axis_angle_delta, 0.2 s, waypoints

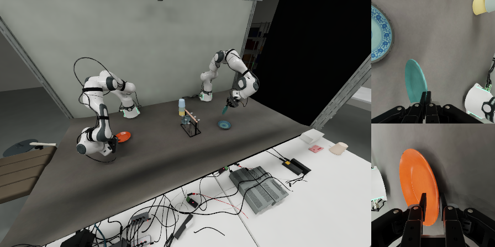R 425 -660 29, -68 39 -62, 53 -32 -78, 23. L 489 467 188, -59 -16 -79, -72 -34 61, 4. Camera 1357 -377 828, -73 30 -62, 39 92 0

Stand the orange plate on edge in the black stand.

right position: 0.2 -0.1 -0.1; rotation: 0.71 0.24 -0.67 0.4; gripper: 2.3
left position: 4.1 -7.2 -1.4; rotation: -0.95 0.00 -0.30 24.3; gripper: 0.0
